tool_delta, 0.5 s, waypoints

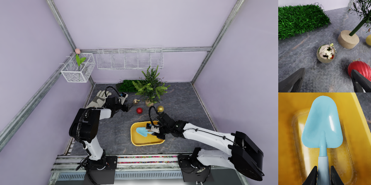R 99 729 223, -54 84 9, 15 -1 99, 20. L -92 714 472, 69 44 57, 69 -19 -69, 79. Camera 791, 0 77 64, 100 0 0

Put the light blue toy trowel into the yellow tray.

R493497541510511488493 L500500500500500500501
